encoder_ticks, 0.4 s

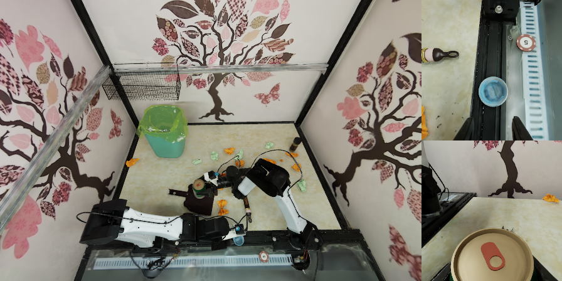R joints 46 132 51 79 -53 -2, 230 124 90, -16 99 -3, 99 16 1, 64. L joints -88 72 31 -8 0 0, 11 -17 88, 2 -65 -76, -100 -3 -1, 38. Camera -125 56 888, 63 0 -77, -2 -100 -1
2569,3548,2629,2945,1440,2025,64,1044,2865,2404,1952,2049,2047,38

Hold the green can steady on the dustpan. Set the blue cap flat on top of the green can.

2569,3547,2629,2944,1440,2025,56,1045,2979,2397,2132,2053,2043,72
